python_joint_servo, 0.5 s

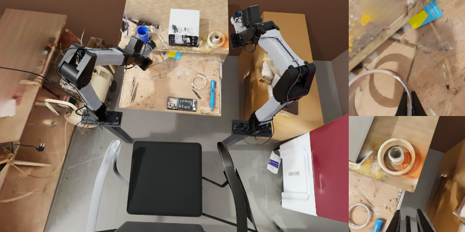R joints 20 95 85 -50 0 0, 392 -256 199, 47 17 -87, 34 -94 0, 23. L joints -30 98 50 -7 8 9, 338 174 53, 42 -40 -81, -68 -73 1, 7. Camera -267 4 985, 30 1 -95, 7 -100 1
right.servo_j([0.349, 1.658, 1.477, -0.867, 0.000, -0.001])
right.gripper.move(0.023)
left.servo_j([-0.532, 1.715, 0.877, -0.118, 0.136, 0.165])
left.gripper.move(0.007)

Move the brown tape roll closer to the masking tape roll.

left.servo_j([-0.730, 1.792, 1.001, -0.192, 0.043, 0.042])
left.gripper.move(0.000)
